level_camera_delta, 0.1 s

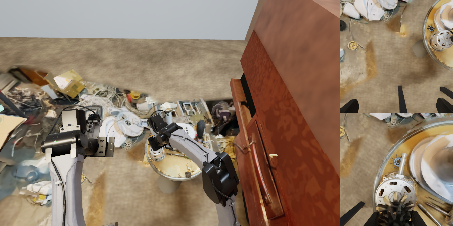R -53 764 462, -25 90 36, 84 2 55, 37. L -254 582 329, 1 89 46, 100 -2 2, 92. Camera 893, 1 75 66, 100 -2 0

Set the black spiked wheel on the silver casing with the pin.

R498506502500504498490 L500500500
